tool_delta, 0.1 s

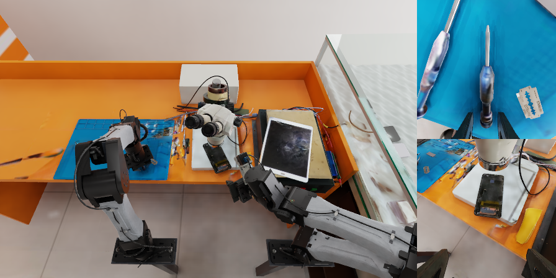R 101 708 332, -38 63 68, 87 -1 50, 89. L -273 821 431, -1 100 0, 87 1 49, 28. Camera 841, -1 82 57, 100 1 0

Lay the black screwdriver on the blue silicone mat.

R500500500500500500501 L503501497499501500501
